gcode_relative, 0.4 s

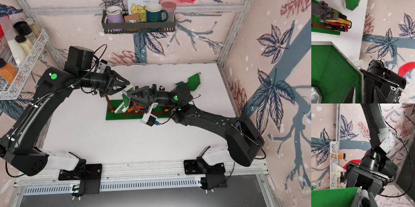R 182 28 389, -7 95 29, -16 -30 94, 12. L 239 48 383, 24 -81 -53, 15 -50 85, 26. Camera -193 -48 893, 55 -3 -83, -4 -100 0

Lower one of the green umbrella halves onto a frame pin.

T1 G91 G1 X-0.3 Y0.0 Z0.4 A0.0 B0.0 C0.0 S0.0
T2 G91 G1 X-0.2 Y-0.2 Z-0.7 A0.0 B0.0 C0.0 S25.0
